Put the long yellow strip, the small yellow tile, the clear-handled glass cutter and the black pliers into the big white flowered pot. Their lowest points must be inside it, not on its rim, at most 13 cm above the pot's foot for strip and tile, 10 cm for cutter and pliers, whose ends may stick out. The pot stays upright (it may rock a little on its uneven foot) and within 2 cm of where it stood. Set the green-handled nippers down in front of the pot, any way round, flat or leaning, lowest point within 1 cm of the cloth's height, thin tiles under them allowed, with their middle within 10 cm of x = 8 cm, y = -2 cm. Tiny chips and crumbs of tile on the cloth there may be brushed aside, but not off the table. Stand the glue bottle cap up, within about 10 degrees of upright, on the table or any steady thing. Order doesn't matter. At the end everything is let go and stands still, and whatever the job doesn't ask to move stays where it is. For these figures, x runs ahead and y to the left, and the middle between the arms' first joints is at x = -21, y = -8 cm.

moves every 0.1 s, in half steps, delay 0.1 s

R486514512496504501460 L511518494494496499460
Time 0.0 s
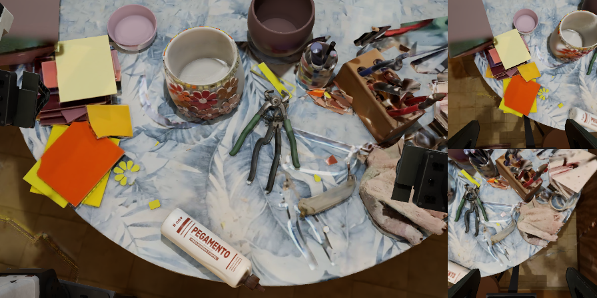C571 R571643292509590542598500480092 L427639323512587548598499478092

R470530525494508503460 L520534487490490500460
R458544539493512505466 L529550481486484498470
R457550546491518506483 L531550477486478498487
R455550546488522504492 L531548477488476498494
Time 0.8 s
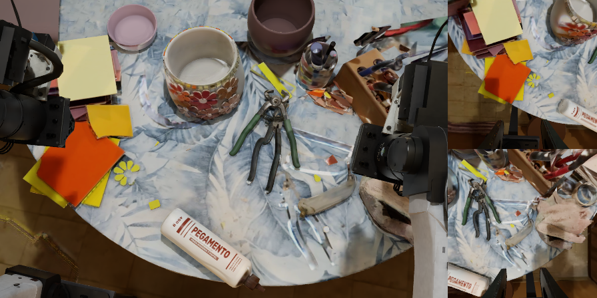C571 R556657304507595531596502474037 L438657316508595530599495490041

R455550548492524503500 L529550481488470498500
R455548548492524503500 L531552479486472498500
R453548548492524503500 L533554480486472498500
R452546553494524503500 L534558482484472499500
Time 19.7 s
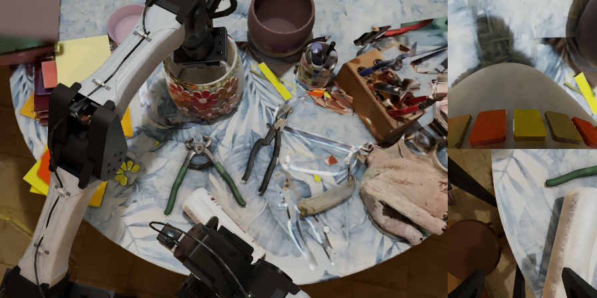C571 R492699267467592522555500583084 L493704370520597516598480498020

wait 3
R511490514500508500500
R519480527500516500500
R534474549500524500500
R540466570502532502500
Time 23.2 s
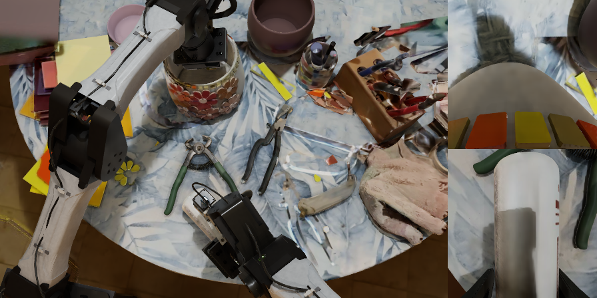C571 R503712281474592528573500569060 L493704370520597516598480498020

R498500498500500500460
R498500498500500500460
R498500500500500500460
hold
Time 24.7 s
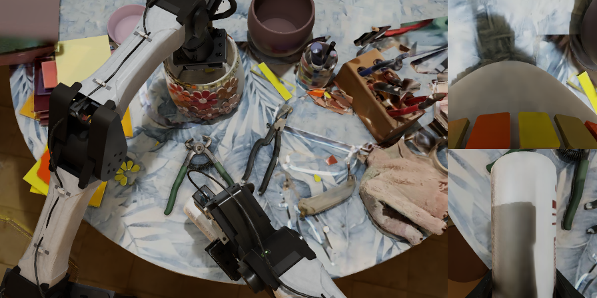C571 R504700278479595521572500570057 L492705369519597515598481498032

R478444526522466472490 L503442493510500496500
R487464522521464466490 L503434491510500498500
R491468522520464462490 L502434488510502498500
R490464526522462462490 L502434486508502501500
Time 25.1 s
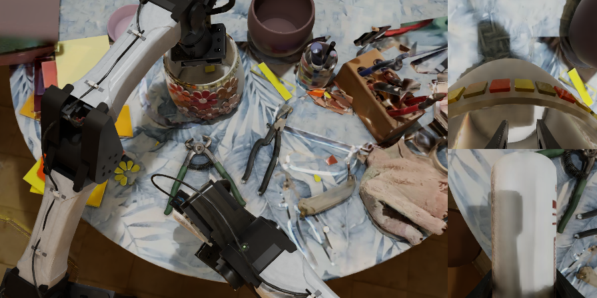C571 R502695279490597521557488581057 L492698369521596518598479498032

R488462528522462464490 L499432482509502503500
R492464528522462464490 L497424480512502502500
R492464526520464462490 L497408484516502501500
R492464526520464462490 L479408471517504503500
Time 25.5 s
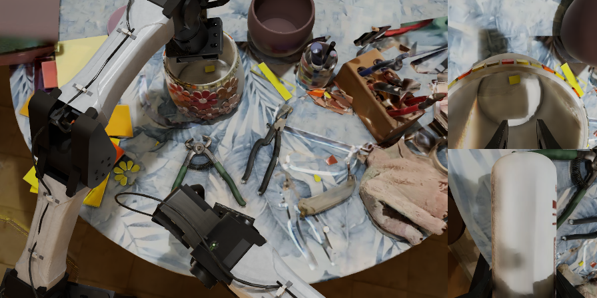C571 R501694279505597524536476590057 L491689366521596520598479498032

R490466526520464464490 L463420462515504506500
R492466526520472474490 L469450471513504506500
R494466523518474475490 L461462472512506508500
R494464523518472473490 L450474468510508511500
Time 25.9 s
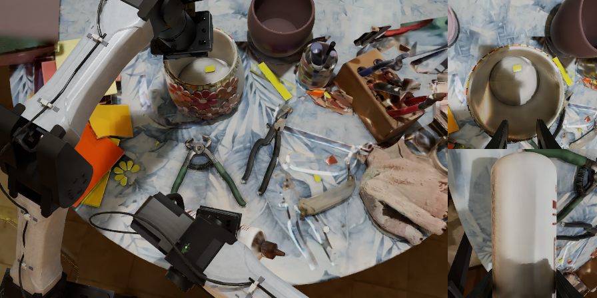C571 R501693280517594529516469594057 L486676361522594526598478496032

R491468522518474477490 L450482470508508511500
R490468524518474475490 L441468475512508510500
R491466522517472471490 L433462473514508510500
R491466522516474475490 L441470477512508510500
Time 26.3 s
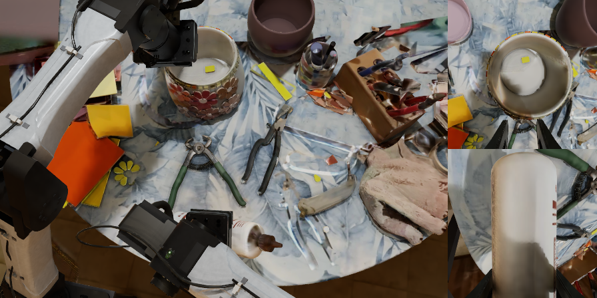C571 R500692280525591534499465594057 L479673355520594528598481493032

R491466522518472473490 L441468475512508510500
R492464524519470470490 L437470472512508510500
R489466522518474475490 L443478475510508511500
R492466524518474473490 L441472475512508510500
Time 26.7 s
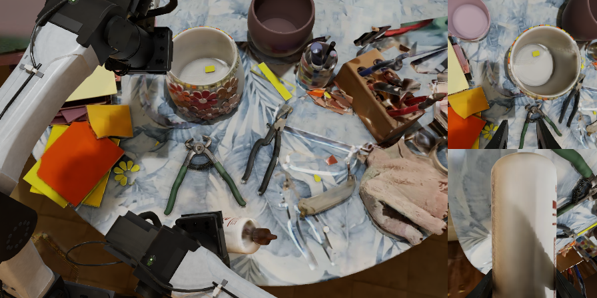C571 R499691280532586540482465592057 L470667349519593532598483490032

R490464524517472471490 L437472472512508512500
R489464522518474475490 L445478477508508511500
R489464522518472473490 L441474475510508512500
R489462522517468469490 L436476468508510513500
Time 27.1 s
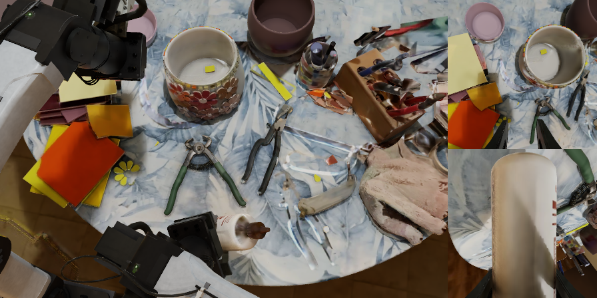C571 R499691280538580545467466588057 L461661345518591538598485487032

R489464522518472473490 L442484469504508513500
R487464522518470473490 L440478469506508513500
R487462522519468468490 L438478466506510513500
R489464520517472471490 L444486469504508512500
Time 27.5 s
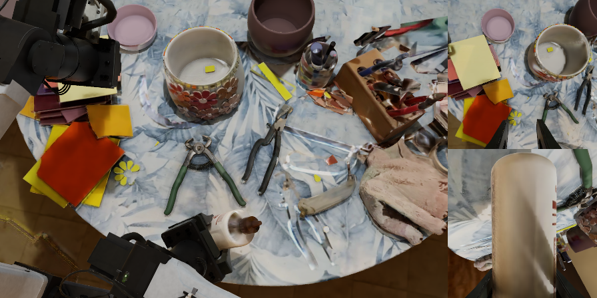C571 R498690281542574552451470582057 L453655340517589542598489485032

R489464520517472471490 L442480467506510511500
R487462520517468469490 L441480463504510512500
R487462520518472473490 L448488468502510512500
R489464518517470469490 L452484469504512510500
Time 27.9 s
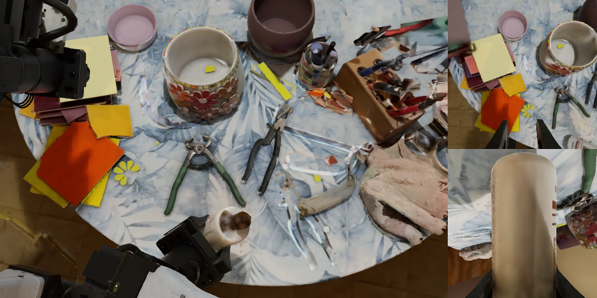C571 R497689281544567559438475574057 L442650335513588546599493484032

R491466518517472469490 L454488469503512508500
R491466518517472469490 L457488471501512508500
R493468517516478475490 L474494478501512506500
R492468515515472471490 L490502489499512504500
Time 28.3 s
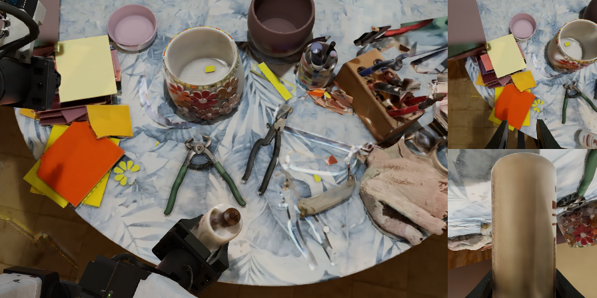C571 R496688282544561566428481566057 L434646330511586549598497483032

R492468513516466463490 L501508496496510503500
R492480513517460455490 L502512498494508501500
R490490516518458452490 L502512498494506501500
R494496515518468461490 L502512498494504501500
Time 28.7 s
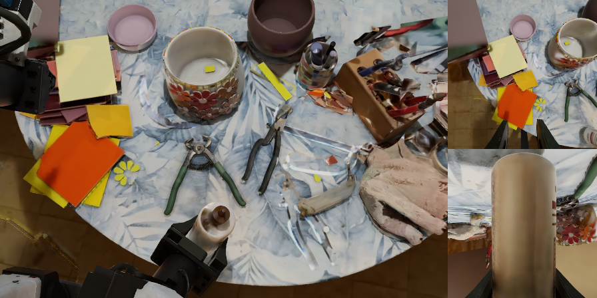C571 R495688282542554573417490555057 L433645329512586550598498480032

R496494513515476469490 L502512500494504501500
R494490513515484479490 L502510500496504501500
R494490511514486486490 L502510502
R496492511514488488490 L500510502
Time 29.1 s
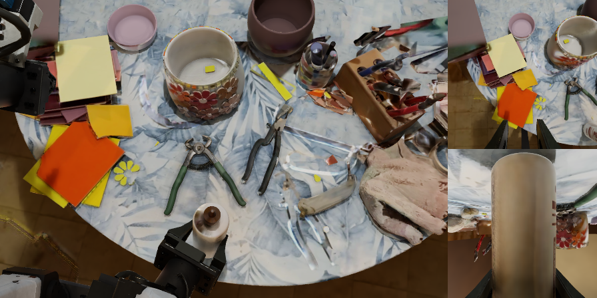C571 R495691282541548577412499548057 L433645329512586549598498479032

R495496509512488488490 L500508502
R497498507510490488490 L500506502
R499498504508492488490
R501498504507494491490
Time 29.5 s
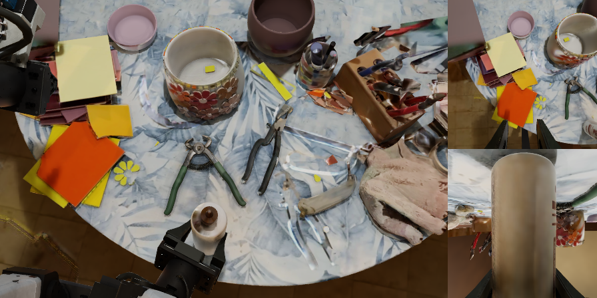C571 R494691283540545580411499545057 L433646329512587548598498478032

R501498504505496491490
R500498502505496491490
R500496502505496491490
R498498502505496493490
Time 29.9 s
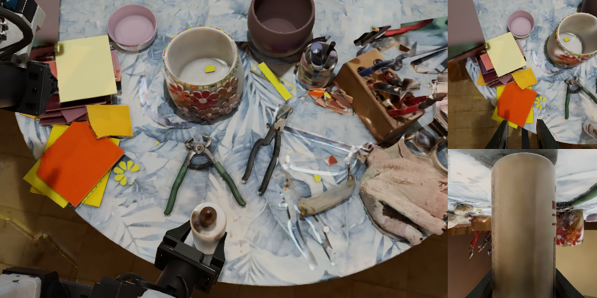C571 R494691283539543581410500544057 L433646329512587548598498478032

R498498502503498495490
hold
hold
hold
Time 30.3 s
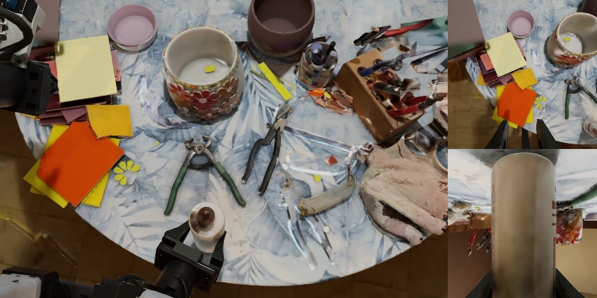C571 R494691284539541582410501543057 L433646329512587548598498478032

hold
hold
R500498500500500500534
R500496500500500500534
R500496500500500500526
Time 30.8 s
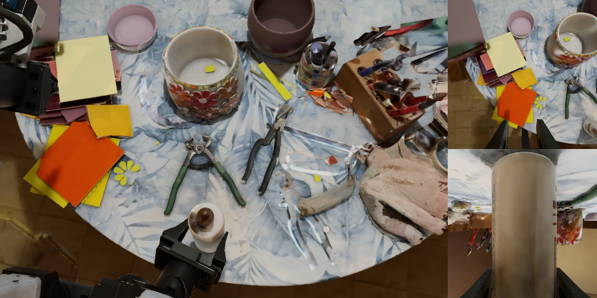C571 R494691284540541582410501543076 L433646329512587548598498478032

R500496500
R491490485
R485482470
R468476455501500508500
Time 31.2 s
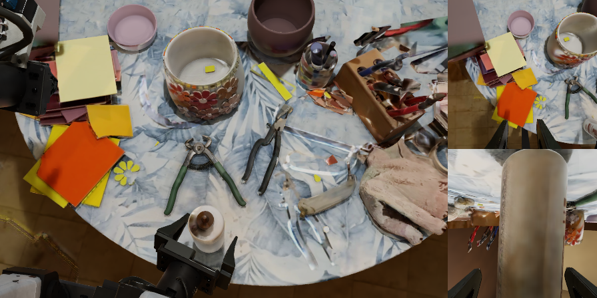C571 R495690282541540582409506542090 L433646329512587548598498478032

R461474448503502516500
R468484440501512532500
R479494435498520547500
R492504440495528556500
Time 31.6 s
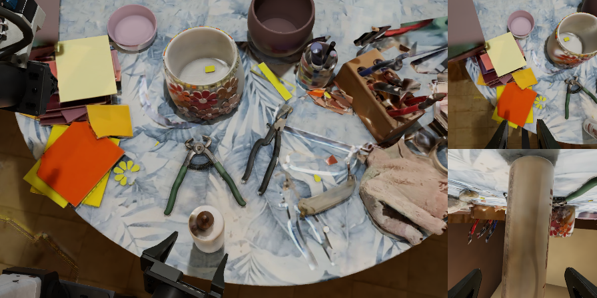C571 R490686274539540583408505540090 L433646329512587548598498478032

R501508445491530558500
R506504450492532562500
R510500450490530564500
R512502449490530562500
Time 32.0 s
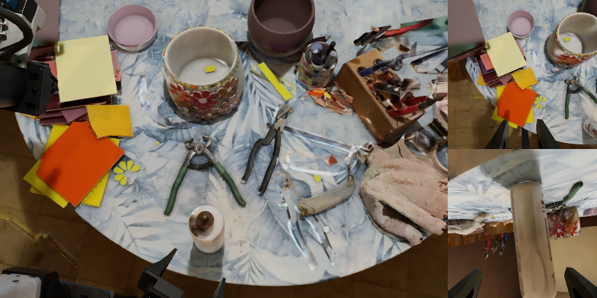C571 R490687266537550578414485550090 L433646329512587548598498478032

R516506449489530557500
R516508451487530557500
R516510453487530557500
R521506458485530557500
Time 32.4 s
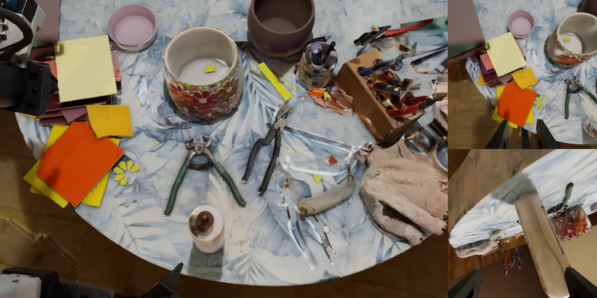C571 R492688259531562572427466560090 L433646329512587548598498478032

R524504462483530556500
R530500471481530554500
R533498476478530552500
R538496488476528549500
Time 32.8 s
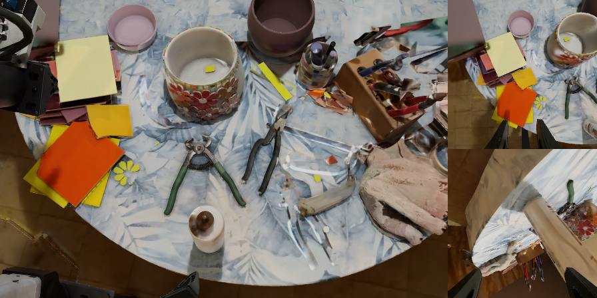C571 R496687255522573565445454570090 L433646329512587548598498478032

R544496497473528547500
R552492510469526546500
R555490515466522542500
R559488523464516538500
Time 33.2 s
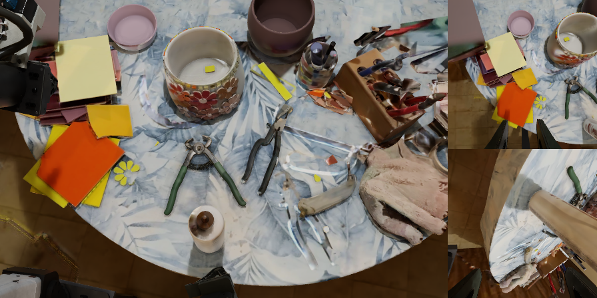C571 R504686256511584554470451582090 L433646329512587548598498478032

R557488527463510535500
R536494512470498525500
R531494513469490523500
R534494521467490524500
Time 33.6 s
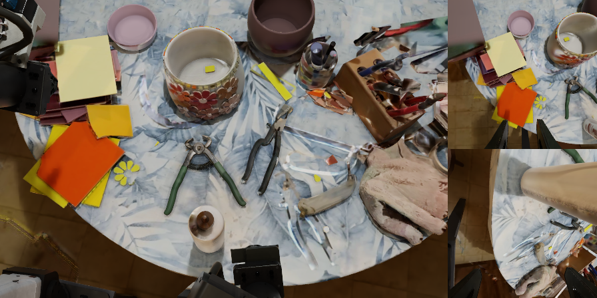C571 R515683263502591541490460591090 L433646329512587548598498478032

R533488525472490525500
R523478531475486531500
R517468542478486536500
R516466546480488536500
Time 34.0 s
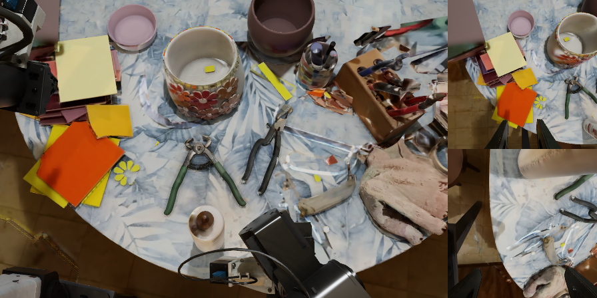C571 R526683269498597526500474597090 L433646329512587548598498478032

R513470553482488537500
R510470561486492539500
R511470569490496540500
R507474576496502539500
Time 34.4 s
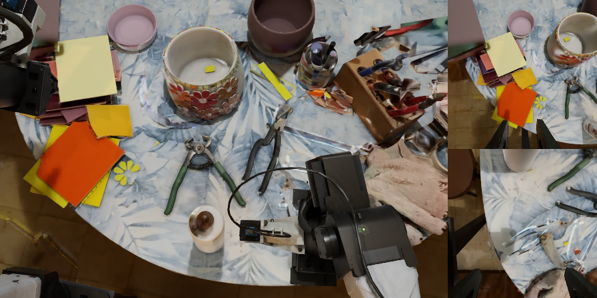C571 R533681279486598512507489599090 L433646329512587548598498478032

R506478582500508538500
R503480579502512534500
R502482583504518534500
R499486589506524534500
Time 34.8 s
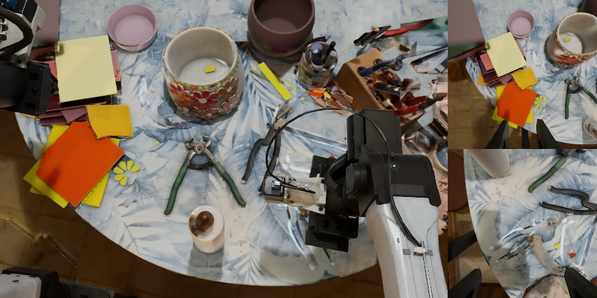C571 R537681290474596507516497599090 L433646329512587548598498478032

R496486586507524531500
R492492586509530529500
R489494591511536529500
R489492579509534527500
